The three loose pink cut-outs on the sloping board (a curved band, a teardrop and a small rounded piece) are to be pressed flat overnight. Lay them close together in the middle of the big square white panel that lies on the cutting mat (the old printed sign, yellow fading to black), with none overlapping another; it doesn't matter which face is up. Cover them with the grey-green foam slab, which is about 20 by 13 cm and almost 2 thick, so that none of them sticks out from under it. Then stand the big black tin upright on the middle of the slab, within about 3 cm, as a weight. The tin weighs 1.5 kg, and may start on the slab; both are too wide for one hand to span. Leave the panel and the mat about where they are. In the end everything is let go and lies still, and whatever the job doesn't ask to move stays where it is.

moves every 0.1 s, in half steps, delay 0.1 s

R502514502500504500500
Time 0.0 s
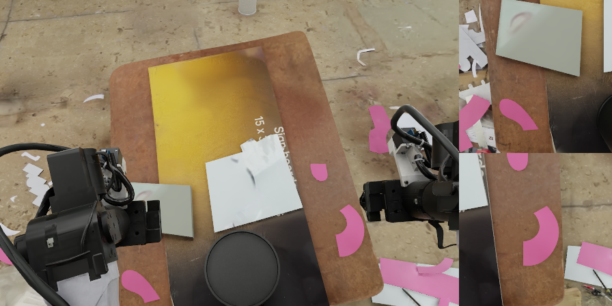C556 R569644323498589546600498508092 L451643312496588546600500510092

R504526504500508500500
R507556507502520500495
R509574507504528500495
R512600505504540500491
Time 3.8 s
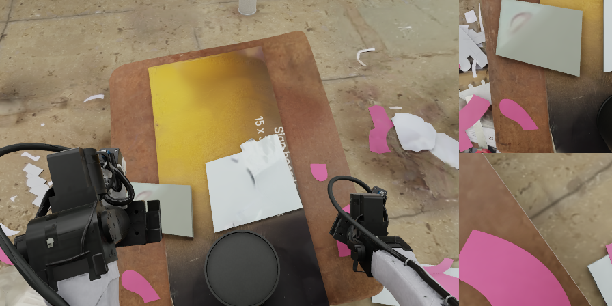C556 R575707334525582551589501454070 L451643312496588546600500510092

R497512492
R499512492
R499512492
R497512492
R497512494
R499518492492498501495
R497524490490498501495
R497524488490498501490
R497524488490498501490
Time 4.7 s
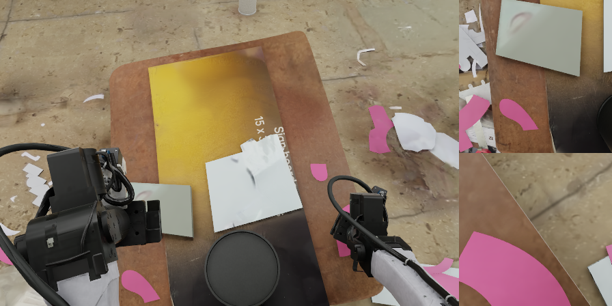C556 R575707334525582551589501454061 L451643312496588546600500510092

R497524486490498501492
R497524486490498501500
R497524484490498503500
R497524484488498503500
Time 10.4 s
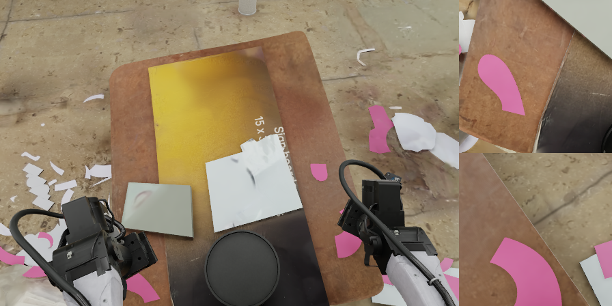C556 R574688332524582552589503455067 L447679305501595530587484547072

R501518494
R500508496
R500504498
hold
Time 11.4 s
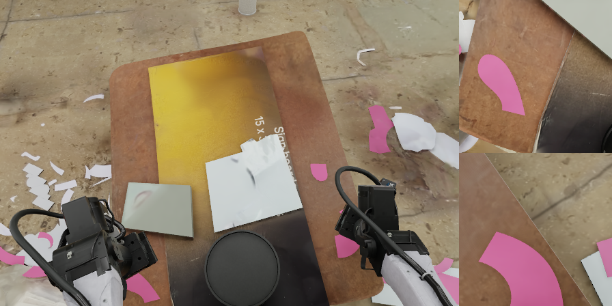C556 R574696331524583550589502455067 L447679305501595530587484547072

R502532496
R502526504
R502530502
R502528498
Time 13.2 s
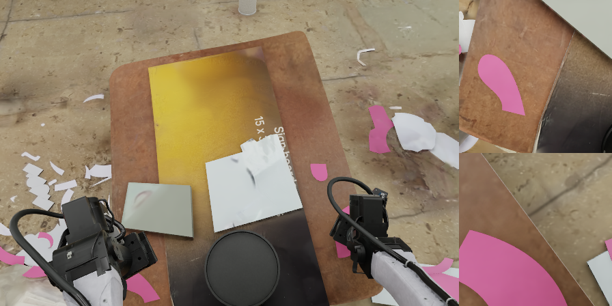C556 R575707333526583550588502452067 L447679305501595530587484547072

R499510494
R499516492494500499495
R499524490490502497495
R499524488490502497490
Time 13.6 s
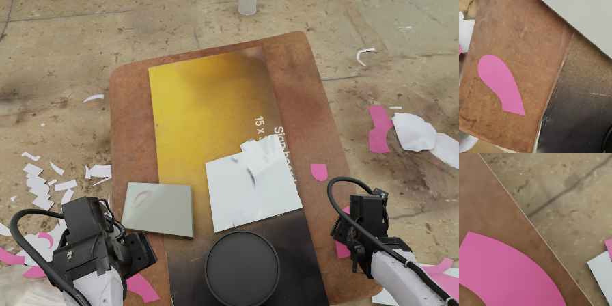C556 R575707333526583550587502452065 L447679305501595530587484547072

R497522488490500497491
R499520488490500499494
R499522486488498499500
R499522486488498499500
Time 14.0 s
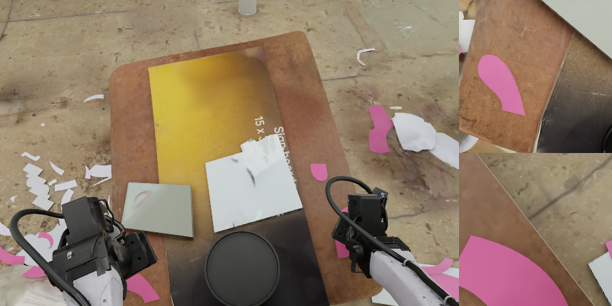C556 R575707333527582551587502451054 L447679305501595530587484547072

R499520486488498499500
R499520486490498499500
R499520486490498499495
R499522484488498499495
R499524484488498499490
R499524484488498499490
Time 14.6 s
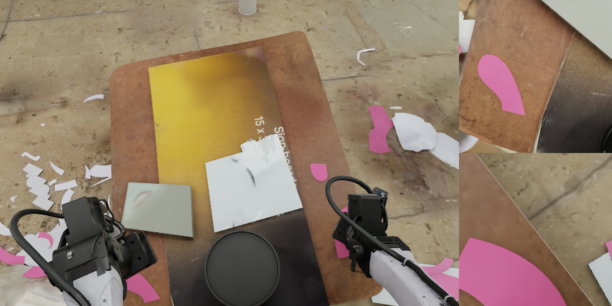C556 R575707334527582551587502451048 L447679305501595530587484547072

R499524484488498499494
R499524484488498499495
R499524484488498499495
R499524484488498499495
R499508488494498499505 L498520496496492498500
R499492492500498498500 L497540490495484493500
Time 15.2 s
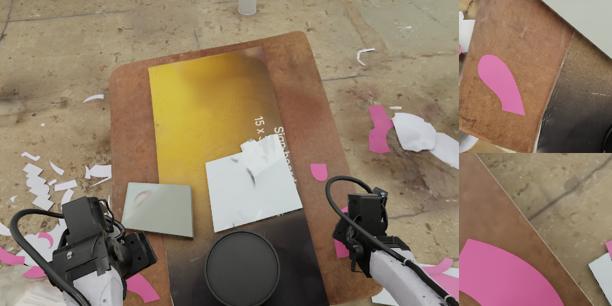C556 R575707334527582551587502451045 L446679305501595531587484547072

R498474496506498499500 L494584475487466485495
R500458500512498499500 L493614465482452476495
R500438504520498498500 L497626466478446474491
R499422514528498498505 L501630470476444472494
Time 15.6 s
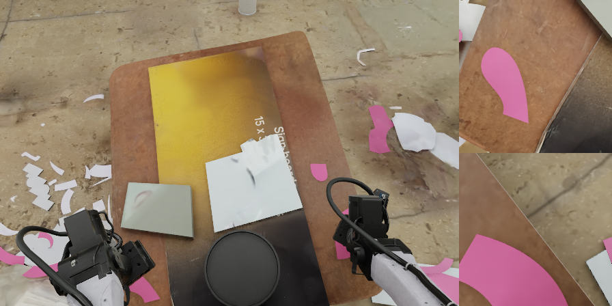C556 R575706332527582551587502451040 L444692302502596528577481561066

R474412524518486496500 L506602478478454476500
R500500500500500500505 L500500500500500500500
R500500500500500500505 L500500500500500500500
R504498498502502500505 L497494506
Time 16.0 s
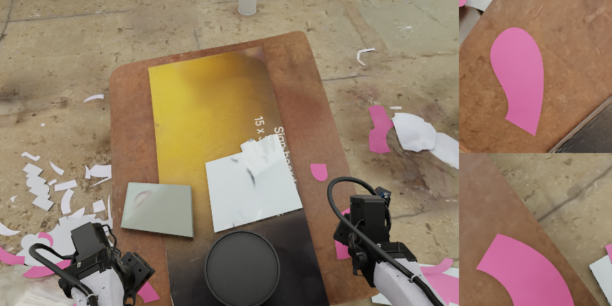C556 R573703332526580554588504452032 L444703300505598522565481573062

R502482502504500500505 L498506504
R501478508506500501505 L500508498
R501478508506500499505 L500508498
R501476510508500499500 L502508498
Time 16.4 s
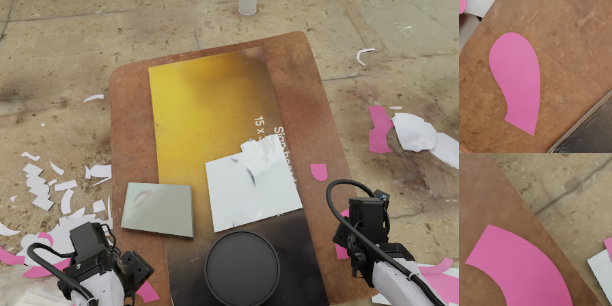C556 R574704331526581553588503452026 L443703300504597523565480573062

R501476510508500499500 L502508498
R501478510508500499500 L502506498
R501480508506500499500 L502504500
R501486508
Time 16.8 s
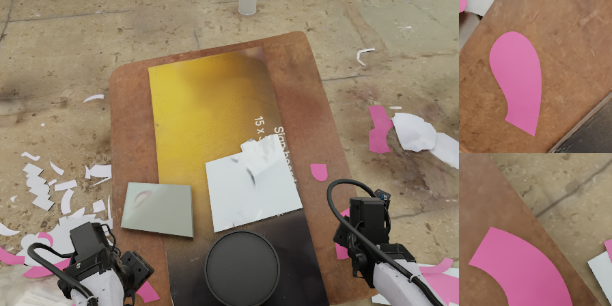C556 R574702331526580554588504452024 L443704300505598522565481574062

R501488508
R501490508
R501490508
R501492506
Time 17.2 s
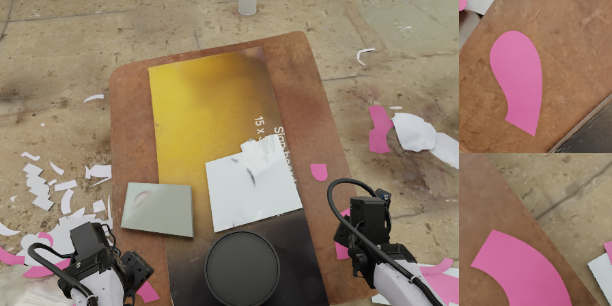C556 R574702331526579555588504452024 L443704300505598521564481574062

R500496504
R500498502
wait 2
L502526500496494496500
L506552499493488493500
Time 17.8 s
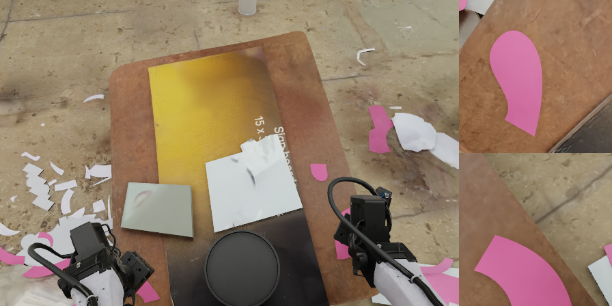C556 R574701332527579555587504452024 L443704301504597522564480574062

L511572491489484489500
L516574483487484487500
L515554487489486489500
L513544491493492493500
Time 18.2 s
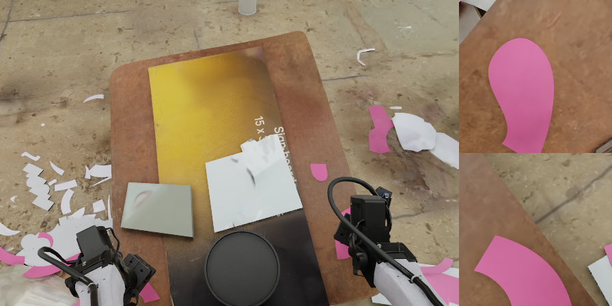C556 R574701332527579555587504452024 L443714301507598518558481579062

L508538495496496496500
L509536493
L511532489
L509526491
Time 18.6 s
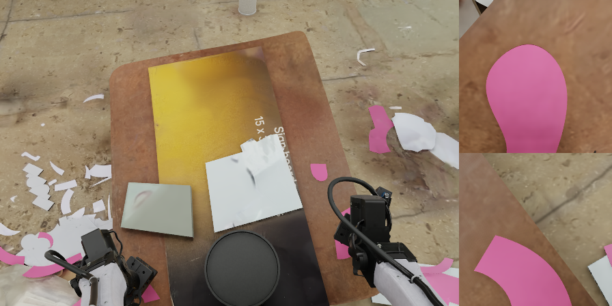C556 R574701332527579555587504452024 L443721301508598517555482581062

L509524491
L509524493
L509524491
L509522491
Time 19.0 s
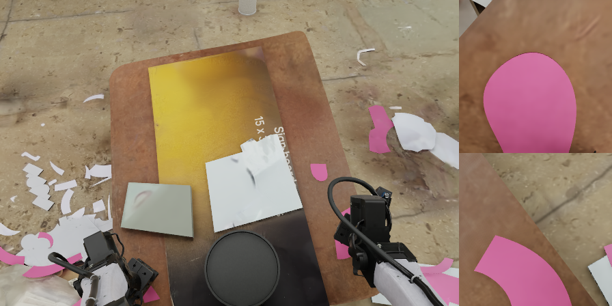C556 R574701332527579555587504452024 L443724301508598517555481581062

L509516491
L509516487
L509516485
L509516485
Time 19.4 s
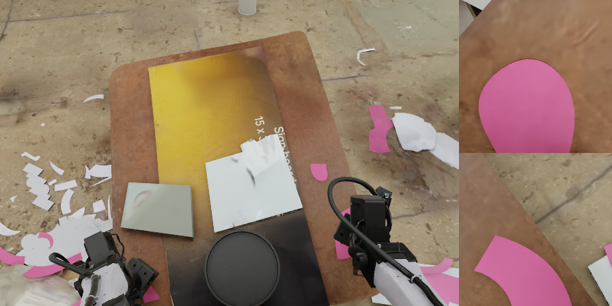C556 R574701332527579555587504452024 L443724302508598518555481581062

L509516485
L509516485
L509516485
L509516485
R500500500500500502514 L512522481492500495495
R500500500500500502506 L514528477491500493495
L516528477491500493490
L516528477491500493490
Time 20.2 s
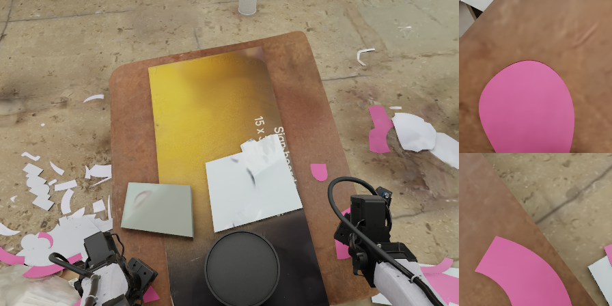C556 R574701332527579555587504452031 L443724302507598519555481581054

L516528477491500493490
L518524476489502493495
L518522474489502493500
L518522474489502491500
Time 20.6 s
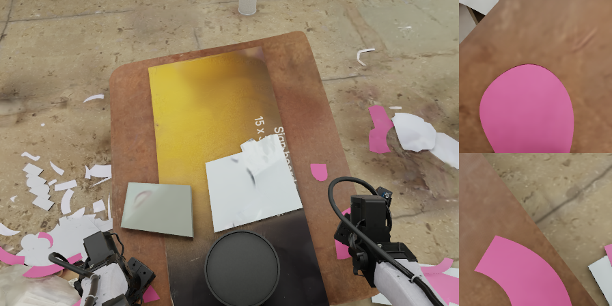C556 R574701332526579555587505452031 L443724302507598519555481581045

L518522474489502493500
L518522476491502493500
L516522475491500493495
L518522474489502491495
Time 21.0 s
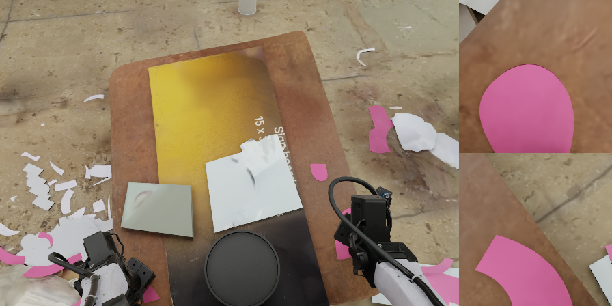C556 R574701332526579555588505452031 L443724302507598519555481581043

L518522474489502493490
L518522476491502493490
L516522475491502493491
L518522476491502493495
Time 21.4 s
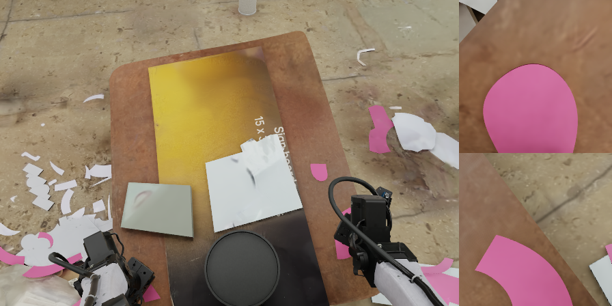C556 R574701332526579555588505452031 L443724302507598519555481581039

L516522473491502493495
R499478494498500500512 L512508483496502496495
R497456490496500500512 L507492493504502500505
R497428494500498500520 L504474502512502505500
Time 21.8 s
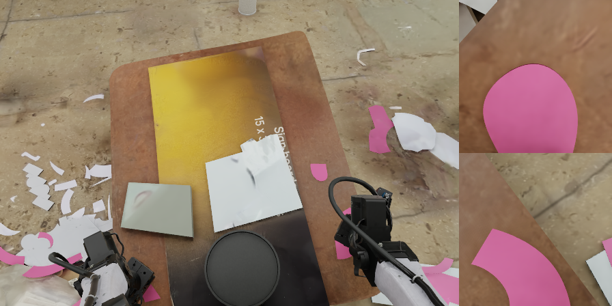C556 R574700330526581552588503452039 L443724302507598519555481581039

R496416498502498500514 L497454512519502510500
R500440500502498500513 L490436523527502514500
R504466504502498500508 L488430523529502515500
R504502502498498500510 L514430525517508512500
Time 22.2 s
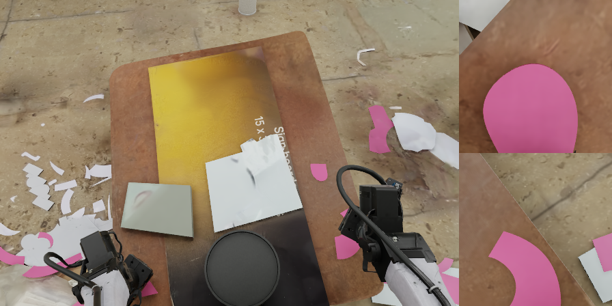C556 R574688329526581552587503452061 L441717305502596529556475579039

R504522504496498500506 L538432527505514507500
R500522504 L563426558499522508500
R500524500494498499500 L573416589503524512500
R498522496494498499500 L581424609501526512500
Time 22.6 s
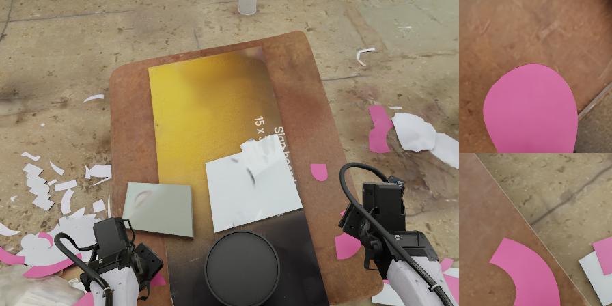C556 R574688330526581553587504452068 L453704313504595531568474569039

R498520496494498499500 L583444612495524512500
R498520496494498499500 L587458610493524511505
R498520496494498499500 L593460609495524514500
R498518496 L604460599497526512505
